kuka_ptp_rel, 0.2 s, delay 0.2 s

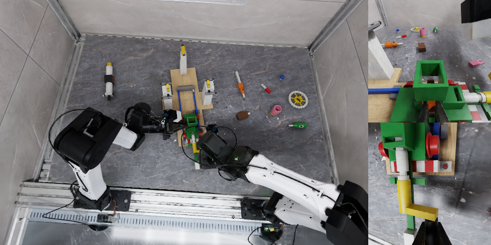R joints 55 81 43 -32 0 46, 172 -63 56, 21 29 -94, 17 -95 -25, 13. L joints -25 114 32 59 53 19, 294 19 63, 17 -96 -22, -99 -17 0, 8. Camera 23 20 829, 34 1 -94, 6 -100 1

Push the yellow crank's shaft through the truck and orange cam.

R: PTP_REL {A1 -1.59, A2 -1.44, A3 -2.31, A4 2.94, A5 -2.80, A6 -0.90}
R: GRIP(0.0)
L: GRIP(0.0)
